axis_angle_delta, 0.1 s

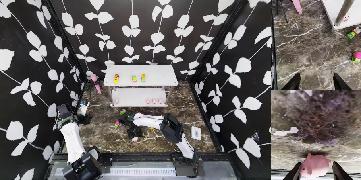R 133 50 25, -28 -6 -96, 20 -98 0, 54. L 245 379 179, 62 -16 -77, -24 -97 0, 57. Camera -110 60 906, 63 -1 -78, 0 -100 1

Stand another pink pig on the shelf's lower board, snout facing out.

right position: 0.0 0.1 -0.3; rotation: -0.09 0.30 -0.95 0.5; gripper: 5.0
left position: 0.0 0.0 0.0; rotation: -0.74 -0.45 -0.50 0.1; gripper: 5.8
